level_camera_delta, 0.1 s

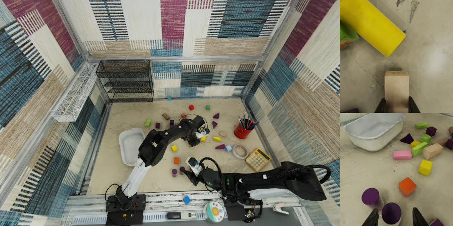R 82 793 262, -71 43 55, 62 3 78, 41. L 154 862 447, 28 96 7, 34 -2 -94, 24. Camera 889, -1 78 63, 100 1 0

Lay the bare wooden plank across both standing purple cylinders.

R541510508496503489501 L502447503503501496476
